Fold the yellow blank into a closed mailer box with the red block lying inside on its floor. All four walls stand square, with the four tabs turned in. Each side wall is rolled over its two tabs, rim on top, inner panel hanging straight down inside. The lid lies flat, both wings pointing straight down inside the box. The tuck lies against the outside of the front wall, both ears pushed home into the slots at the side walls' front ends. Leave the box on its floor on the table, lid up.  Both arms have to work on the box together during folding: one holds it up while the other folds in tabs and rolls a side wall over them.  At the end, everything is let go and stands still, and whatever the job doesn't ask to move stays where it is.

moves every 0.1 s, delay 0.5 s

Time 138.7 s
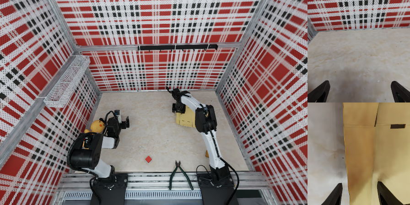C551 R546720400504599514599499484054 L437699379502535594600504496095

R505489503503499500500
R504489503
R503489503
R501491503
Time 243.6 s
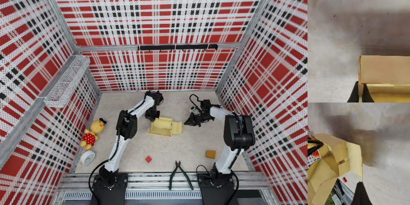C551 R553705364424565504564576488000 L494709373499599488598499483006

R486521494499499503500
R484512496
R482505499
R480503497498500502500
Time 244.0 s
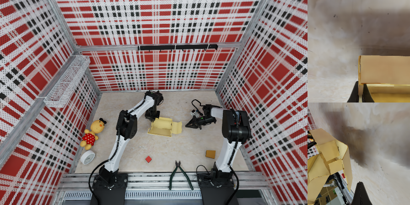C551 R554712364418558502557581491000 L494709373499599488598499483006

R485503494496500502500
R487503494496501502500
R489503494496501502500
R487503493496501502500
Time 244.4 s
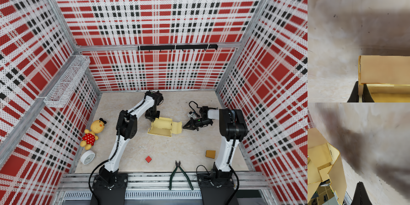C551 R550717365418557502557582493000 L494709373499599488598499483006

R486503493496501502500
R486503492496501502500
R488503493496500502500
R491502493496500502500
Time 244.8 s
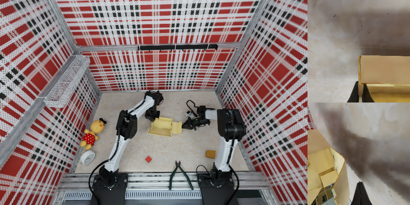C551 R547717366418557502557582494000 L494709373499599488598499483006

R494501493496500501500
R495501493496500501500
R495501493496500501500
R495501493497500501500
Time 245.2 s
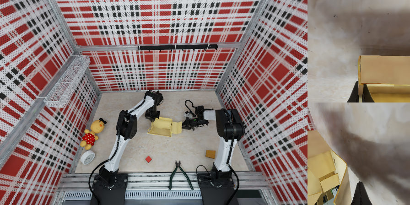C551 R544717366418557502557582494000 L494709373499599488598499483006

R496502493497500501500
R498502494
R499501497
R500500499
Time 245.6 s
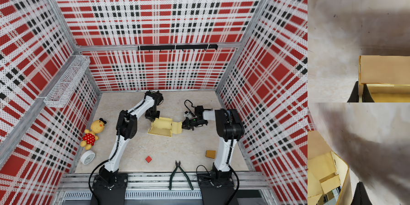C551 R544717366418557502556582493000 L494709373499599488598499483006

hold
hold
R494498501
R489496503
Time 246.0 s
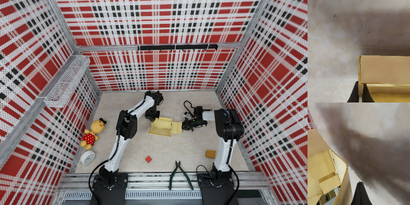C551 R543718364417556500556582491000 L494709373499599488598499483006

R488490504
R490484505
R493479507
R493473508503501500500
R489468510504501500500
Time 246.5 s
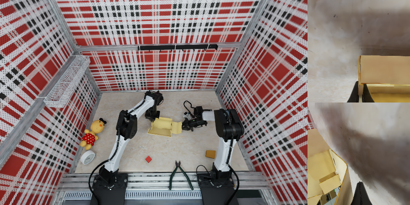C551 R541718364417556500556583490000 L494709373499599488598499483006

R486467511505500500500
R482472511505500500500
R480477511504501500500
R486482510503501500500
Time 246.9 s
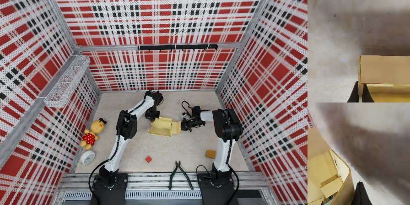C551 R538717363417556498556582487000 L494709373498599488598499483006

R493484511505502499500
R503477512506503491500
R510470511507504483500
R509462511506503477500
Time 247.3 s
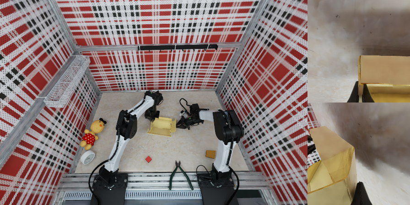C551 R533711363417555497555582487000 L494709373498599488599500483006

R507460509504502473500
R499472507500501471500
R495486502497502469500
R493499500495503470500
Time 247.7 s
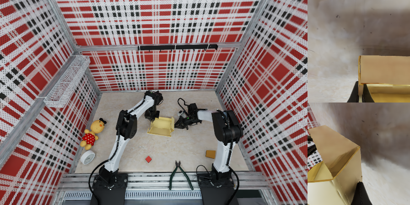C551 R532709364420560497559579485000 L494709373498599488599500483006

R496509500494504473500
R500514502495505476500
R504512503496505480500
R506509505498504483500
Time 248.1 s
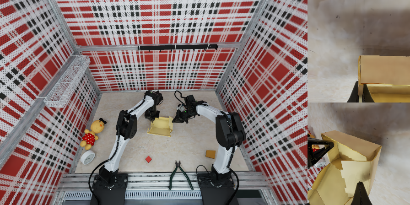C551 R528697367435576500575565491000 L494709374498599488599500483006

R507508506500503486500
R507509505500503487500
R507509505501502487500
R505508506501502488500
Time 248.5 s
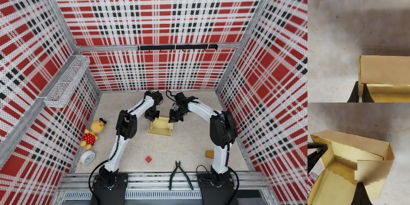C551 R524700366451587495587548487000 L494709374498599488599500483006

R506506506501501490500
R506503506502502492500
R507500506502502494500
R506499506502501495500
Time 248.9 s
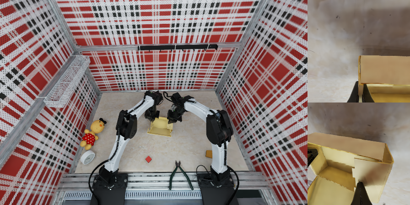C551 R523702366460591494591539485000 L494709374498599488599500483006

R506499506502501495500
R506498506502501495500
R505499505502501496500
R503500503
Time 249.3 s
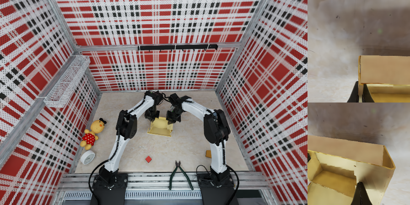C551 R523704366464593493593534485000 L494709374498599488599500483006

R502501501
hold
hold
hold
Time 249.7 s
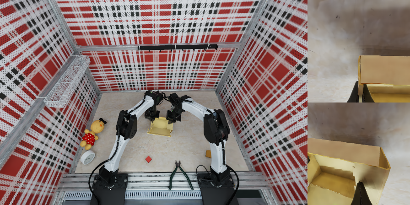C551 R524704367467594495594532485000 L494709374498599488599500483006

R502487499501500494500
R506475498502501486500
R510477497503501483540
R516487493502501482540
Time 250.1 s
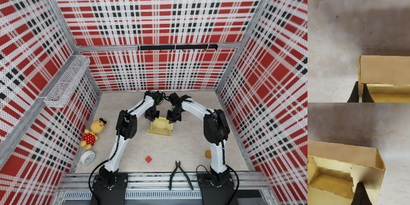C551 R525704368469595495594530484000 L494709374498599488599500483005

R523500490500502480525
R525501492501503480500
R518500497502502486500
R512500498501501491500
R507510500501501495500
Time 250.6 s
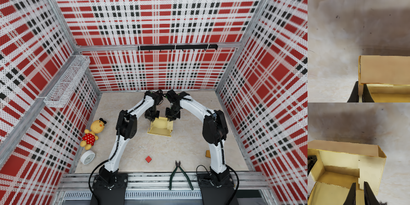C551 R524697368479598500597520486039 L494709374498599488599500483006

R504518500
R502524500
R501522499
R500519501
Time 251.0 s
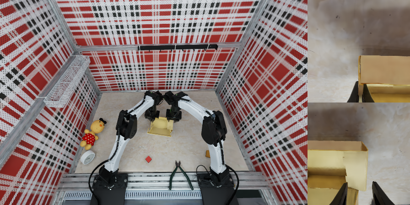C551 R529697366494600500599506485039 L494709374498599488599500483006

R500516502
R500516501
R501516500
R501516500
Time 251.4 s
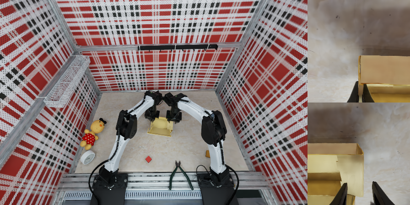C551 R530702366496600500599504484039 L494709374498599488599500483006

R501515499
R501515499
R502513499
R502510499
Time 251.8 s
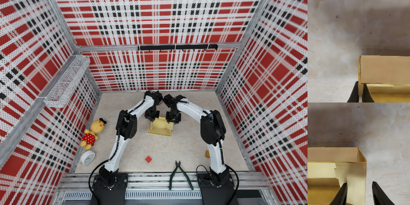C551 R529705367496600501599504484039 L494709374498599488599500483006

R502508498
R503507498
R503507497
R503506497
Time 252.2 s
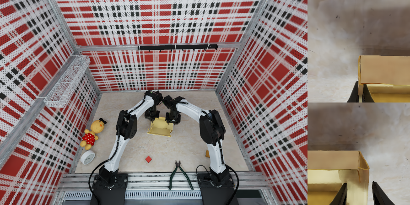C551 R529708367496600501599504484039 L494709374498599488599500483006

R503505498
R502502499
R502502499
hold
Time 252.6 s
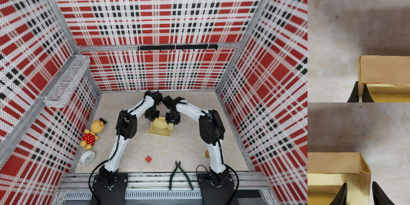C551 R529709367496600502599505484039 L494709374498599488599500483006

hold
hold
hold
hold
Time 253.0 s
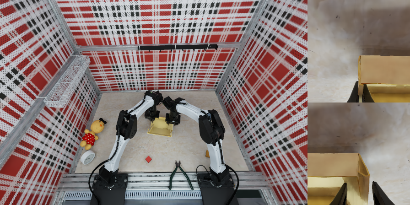C551 R529710367496600501599504484039 L494709374498599488599500483006

R501499499499500500460
R500499499499500500460
R501499499499500500483 L498500500
R499499500499500501495
R499499500499500500495
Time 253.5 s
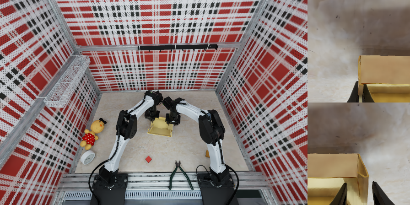C551 R529710367496600501599504484039 L494709374499599488599499483006

R499499500499500500495
hold
hold
hold
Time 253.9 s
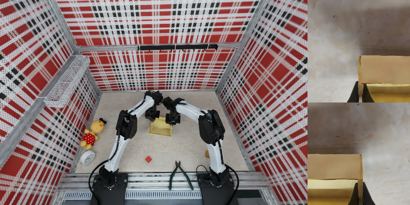C551 R529710367497600501599503484005 L494709373500599488598498483006

hold
hold
hold
hold
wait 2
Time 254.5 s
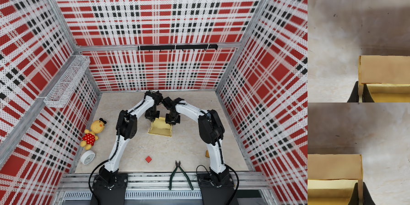C551 R529710366497600501599503484005 L494709373499599488599499483006

L500500501500500500528
L500500501500500500528
L500500501500500500519
R497499502
R497499503
R497499503
R498499503
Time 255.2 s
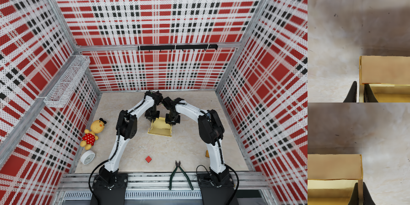C551 R530710366498600499599502484005 L494709373499599488599499483032

R498499503 L500502498
R498499503 L501483494504499498518
R499499502 L502464489509498496518
L502465491509498496509
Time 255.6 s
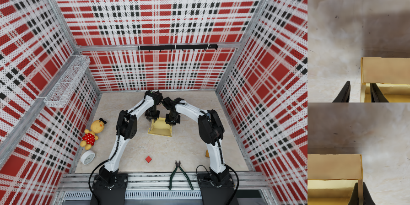C551 R530710366498600499599502484005 L494709374499599489599499483032

L506466498510499496500
L507479503508499497500
L503493502504499499500
L502495502503499499500
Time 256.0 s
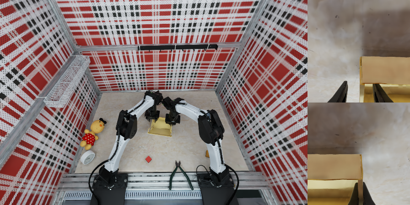C551 R529710366497600500599503484005 L493709372498599488599500483049

L502495502503499499500
L502495501
L501495500
L501495499
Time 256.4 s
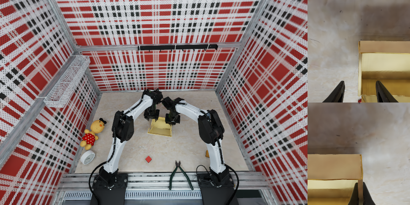C551 R529710366497600500599503484005 L494701371501600494599498484049

L501495499
L500497500
hold
hold
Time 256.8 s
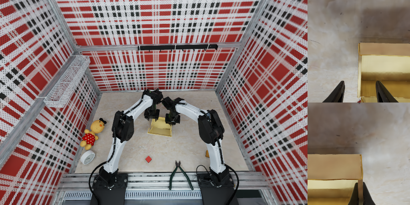C551 R529710366497600500599503484005 L494701371501600495599498484049

hold
L500496495501497497500
L500491490503494493500
L501485486505491490500
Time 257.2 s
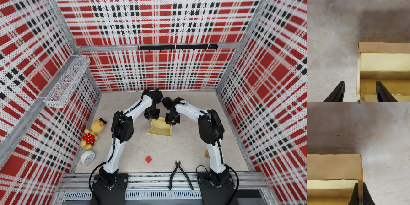C551 R529710366497600500599503484005 L495699371502600497599497485049

L505479488507489487500
L507483485506492489500
L507492480504495492500
L508500485501497495500
L507503484500499496500
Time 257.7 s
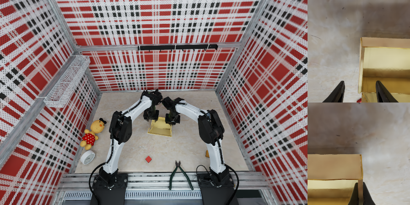C551 R529710366497600500599503484005 L492699367503600497599496488049

L505502486500499497500
L502502482
L504498489
L501498497501499497500
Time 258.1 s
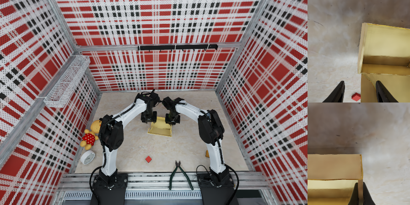C551 R529710366497600500599503484005 L492694360510599503599490494049

L497500502
L493502502
L494501503
L494500504
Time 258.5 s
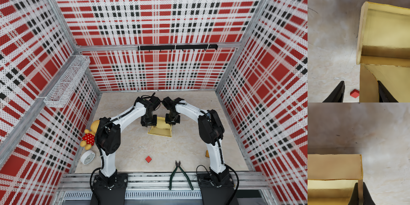C551 R529710366497600500599503484005 L492694354511599502599489495049

L492500503
L491501503
L493501502
L496501502
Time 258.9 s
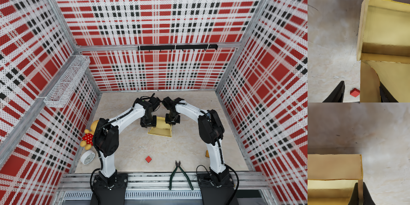C551 R529710366497600500599503484005 L491694354512599503599488496049

L498502501
L499501500
hold
hold
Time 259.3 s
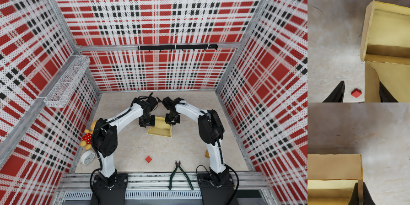C551 R529710366497600500599503484005 L489694355513599504599488497049

hold
hold
hold
hold
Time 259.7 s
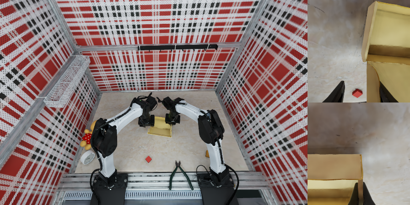C551 R529710366497600500599503484005 L488694355513599504599488496049

hold
L499486501
L498471501
L498457502
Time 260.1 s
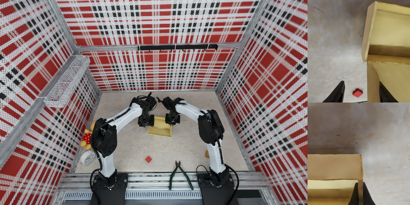C551 R529710366497600500599503484005 L488694355513599503599487495049

L498465501
L486481501498500501509
L473495502497500503509
R496502502501492500495 L465498506497500502505
R492504504501485500495 L465497508
